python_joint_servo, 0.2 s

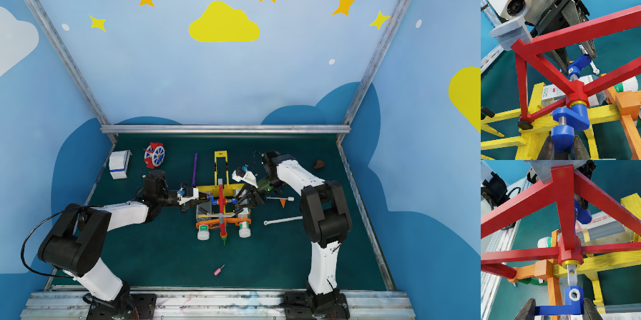R joints 18 113 83 -62 -62 -62, 307 -60 126, -27 84 -48, 90 4 -44, 39. L joints -16 97 42 26 61 47, 322 59 126, 16 -95 -26, -94 -7 -33, 15. Camera -99 -61 871, 63 -1 -78, -1 -100 0
right.servo_j([0.316, 1.974, 1.457, -1.075, -1.076, -1.091])
right.gripper.move(0.039)
left.servo_j([-0.288, 1.701, 0.731, 0.447, 1.059, 0.816])
left.gripper.move(0.015)

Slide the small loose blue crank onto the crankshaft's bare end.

right.servo_j([0.332, 1.965, 1.447, -1.038, -1.084, -1.066])
right.gripper.move(0.028)
left.gripper.move(0.000)
